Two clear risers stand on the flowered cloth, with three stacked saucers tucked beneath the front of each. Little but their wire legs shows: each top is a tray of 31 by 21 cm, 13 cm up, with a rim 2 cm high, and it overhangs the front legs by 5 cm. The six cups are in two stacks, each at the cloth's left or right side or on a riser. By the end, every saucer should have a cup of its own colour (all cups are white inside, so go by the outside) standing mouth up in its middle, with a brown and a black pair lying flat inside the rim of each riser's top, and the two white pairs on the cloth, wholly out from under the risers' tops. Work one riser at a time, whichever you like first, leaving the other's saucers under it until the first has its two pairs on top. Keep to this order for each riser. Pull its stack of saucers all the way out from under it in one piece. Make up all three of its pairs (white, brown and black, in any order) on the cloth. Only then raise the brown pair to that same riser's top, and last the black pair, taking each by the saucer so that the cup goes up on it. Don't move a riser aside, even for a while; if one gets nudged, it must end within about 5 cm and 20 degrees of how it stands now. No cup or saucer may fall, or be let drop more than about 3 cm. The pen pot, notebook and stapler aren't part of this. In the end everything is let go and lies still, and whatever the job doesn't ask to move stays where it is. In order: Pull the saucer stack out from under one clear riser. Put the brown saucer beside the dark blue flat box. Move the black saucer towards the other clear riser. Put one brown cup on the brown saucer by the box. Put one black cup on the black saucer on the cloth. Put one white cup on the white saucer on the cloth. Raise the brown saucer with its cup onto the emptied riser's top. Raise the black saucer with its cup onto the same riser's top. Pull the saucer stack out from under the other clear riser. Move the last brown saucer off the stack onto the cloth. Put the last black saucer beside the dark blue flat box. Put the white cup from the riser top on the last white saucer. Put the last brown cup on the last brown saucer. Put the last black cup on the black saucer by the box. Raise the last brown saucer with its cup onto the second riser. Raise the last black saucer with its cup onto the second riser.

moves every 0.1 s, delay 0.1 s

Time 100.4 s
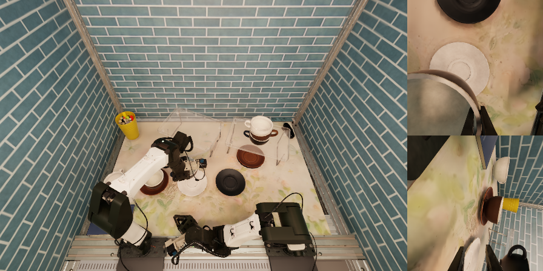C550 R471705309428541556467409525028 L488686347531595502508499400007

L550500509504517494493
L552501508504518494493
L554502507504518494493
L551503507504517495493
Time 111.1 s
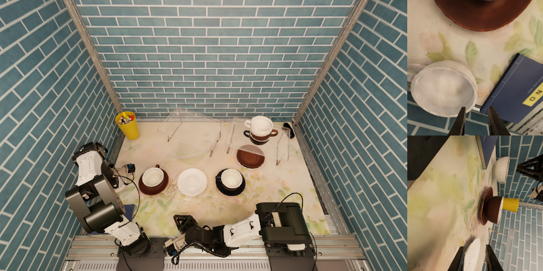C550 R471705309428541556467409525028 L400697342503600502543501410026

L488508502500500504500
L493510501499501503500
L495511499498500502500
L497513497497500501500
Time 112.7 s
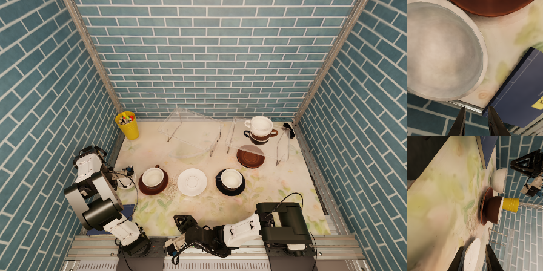C550 R471705309428541556467409525028 L397703342500600501543501410026

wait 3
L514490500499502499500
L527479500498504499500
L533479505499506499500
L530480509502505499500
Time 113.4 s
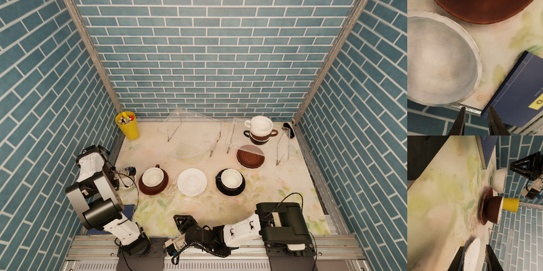C550 R471705309428541556467409525028 L401703342501600498540498408026

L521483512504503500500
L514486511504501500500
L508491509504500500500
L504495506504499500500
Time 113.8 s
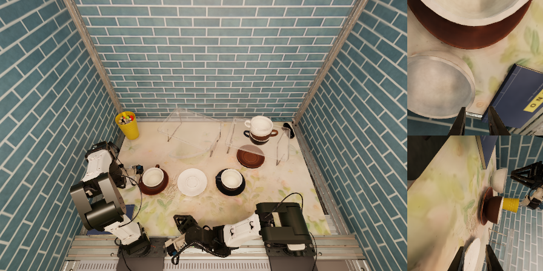C550 R471705309428541556467409525028 L408701344501600497535497406026

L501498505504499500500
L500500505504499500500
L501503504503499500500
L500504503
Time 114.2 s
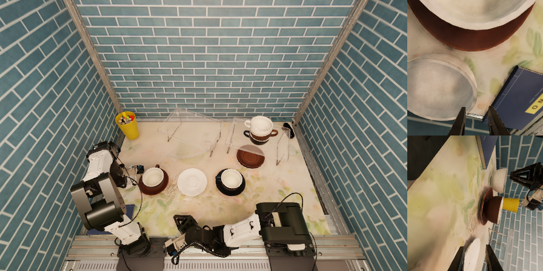C550 R471705309428541556467409525028 L408702345500600498535498406026

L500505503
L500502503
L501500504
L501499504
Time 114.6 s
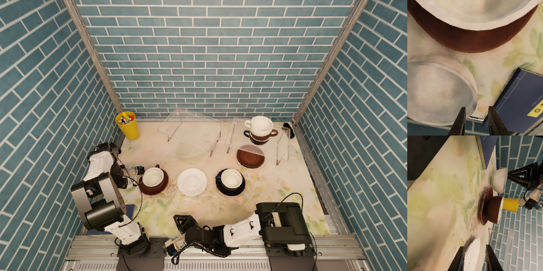C550 R471705309428541556467409525028 L408704345500600499535499406026

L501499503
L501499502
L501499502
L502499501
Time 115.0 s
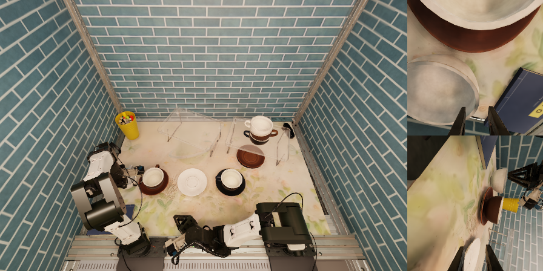C550 R471705309428541556467409525028 L408704345500600500535500406026

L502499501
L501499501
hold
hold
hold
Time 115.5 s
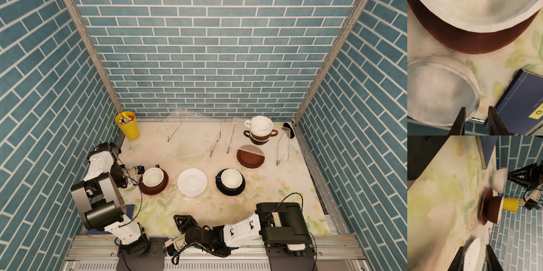C550 R471705309428541556467409525028 L408704346501600500535500407026

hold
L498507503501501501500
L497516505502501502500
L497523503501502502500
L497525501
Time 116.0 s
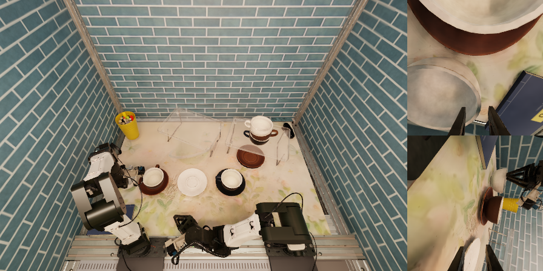C550 R471705309428541556467409525028 L408707346500600501535501407026

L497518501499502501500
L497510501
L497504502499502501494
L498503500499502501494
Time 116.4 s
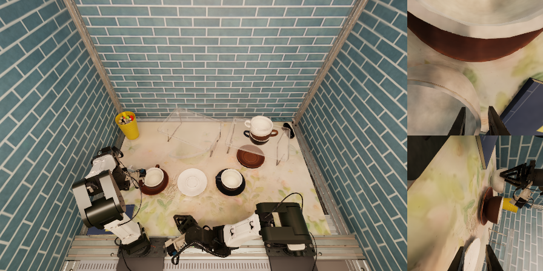C550 R471705309428541556467409525028 L408711346500600501535501407025

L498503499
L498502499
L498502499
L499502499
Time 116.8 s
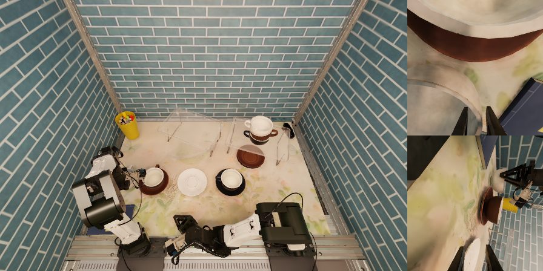C550 R471705309428541556467409525028 L408711346500600502535501406021

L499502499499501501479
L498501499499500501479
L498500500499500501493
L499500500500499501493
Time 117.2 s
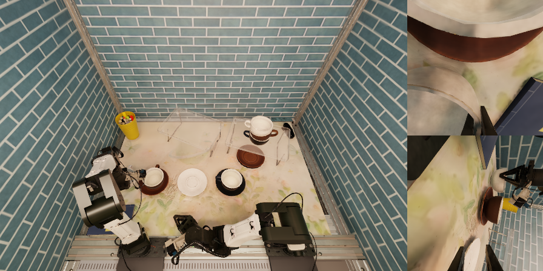C550 R471705309428541556467409525028 L408711346500600501534500406007

L499500500500499501493
L498487502501499501493
L497474505503500502493
L499467503
L500463502503500501493
L508449500503506500493
L516436498502512500493
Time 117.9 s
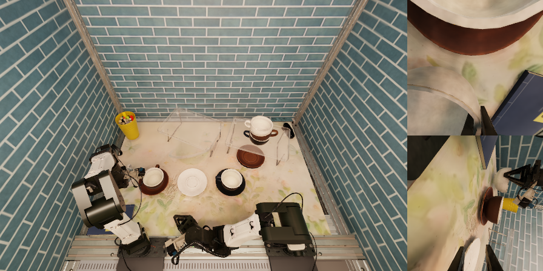C550 R471705309428541556467409525028 L408705345500600498533498406007

L528430501503516500493
L538431501504518500493
L545446498503516499493
L547459495502513499493
